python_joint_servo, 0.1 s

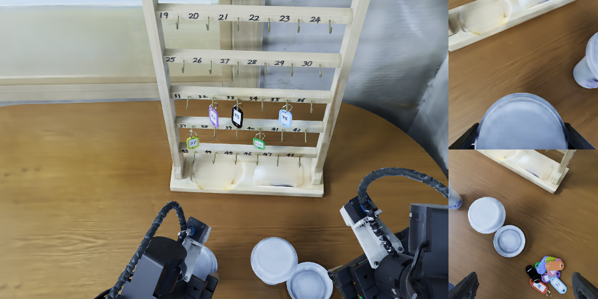R joints -3 61 56 -55 -18 -28, 261 -191 184, 49 28 -83, 50 -87 0, 93. L joints -29 74 31 -4 0 0, 290 67 71, 60 -34 -73, -49 -87 0, 81. Camera -2 -2 947, 51 2 -86, 1 -100 -2
right.servo_j([-0.053, 1.067, 0.981, -0.965, -0.315, -0.488])
right.gripper.move(0.093)
left.servo_j([-0.506, 1.289, 0.536, -0.063, 0.002, 0.004])
left.gripper.move(0.081)

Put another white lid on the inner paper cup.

left.servo_j([-0.506, 1.291, 0.536, -0.061, 0.002, 0.004])
left.gripper.move(0.077)
